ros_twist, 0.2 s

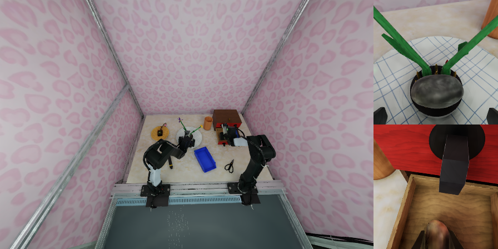R 452 -257 40, 76 12 -64, 14 -99 -1, 23. L 393 67 63, 86 -22 -46, -25 -97 0, 94. Camera -134 87 887, 64 -1 -77, -2 -100 -1

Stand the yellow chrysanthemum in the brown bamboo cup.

right_twist: {linear: {x: 0.000, y: 0.000, z: 0.000}, angular: {x: 0.00, y: 0.00, z: 0.00}}
right_gripper: {position: 0.019}
left_twist: {linear: {x: 0.000, y: 0.000, z: 0.000}, angular: {x: 0.00, y: 0.00, z: 0.00}}
left_gripper: {position: 0.094}
